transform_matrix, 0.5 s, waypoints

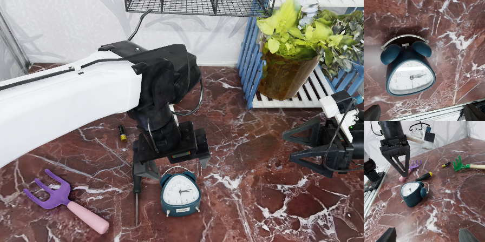R 318 -197 141, 9 98 -17, 95 -14 -30, 69. L 273 35 124, -9 -28 -96, 11 -96 27, 91. Camera 25 37 570, 64 -1 -77, 0 -100 2
right matrix: 0.314 0.945 0.088 0.318 0.137 -0.136 0.981 -0.197 0.939 -0.296 -0.172 0.141; gripper: 0.069
left matrix: 0.989 0.114 -0.093 0.273 0.084 -0.956 -0.280 0.035 -0.121 0.269 -0.956 0.124; gripper: 0.091

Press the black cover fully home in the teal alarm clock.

done
